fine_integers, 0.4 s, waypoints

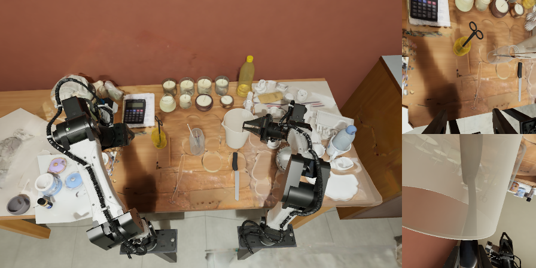R 373 -169 206, 41 87 -28, -89 31 -34, 18. L 274 256 325, 48 -28 -83, -4 -95 30, 49. Camera -139 13 1000, 52 0 -85, -4 -100 -2
37279,-16874,20554,-12821,13930,5264,1847,27418,25587,32480,27449,524,7126,4868

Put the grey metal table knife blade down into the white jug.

37407,-16748,19868,-12547,14051,5830,0,27408,25584,32475,27445,551,7093,4978
